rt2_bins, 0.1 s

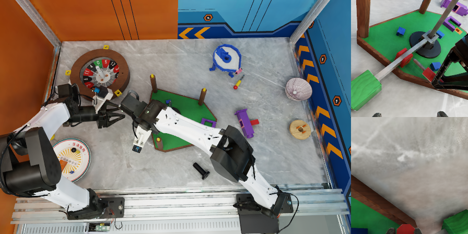R 306 127 54, 24 18 -95, 32 91 26, 14. L 341 222 102, 22 -87 -44, -87 -38 32, 46. Camera 33 21 837, 36 -1 -93, -3 -100 0

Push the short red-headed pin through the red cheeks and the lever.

0 127 127 126 127 129 129 255 128 129 128 129 128 129 129
